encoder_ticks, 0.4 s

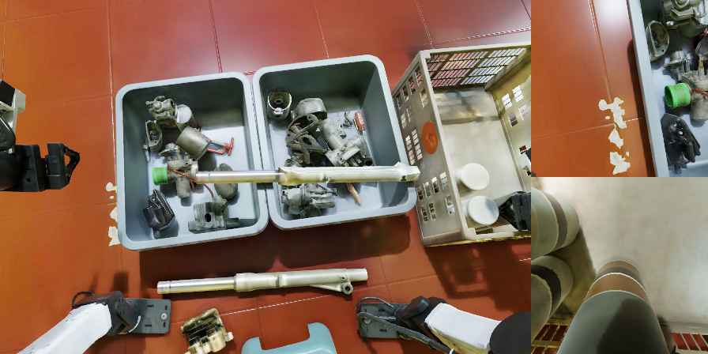R joints -45 88 75 -71 -10 -53, 224 -491 145, 20 4 -98, 15 -99 -1, 57. L joints 13 74 95 -83 7 12, 267 352 296, 48 -1 -88, -1 -100 1, 91. Camera 102 -10 784, 27 2 -96, 2 -100 -1
1539,3048,2905,1235,1939,1449,57,2194,2892,3125,1107,2127,2183,91

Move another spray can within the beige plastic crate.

1527,3043,2900,1244,1925,1439,45,2194,2892,3125,1107,2127,2183,91
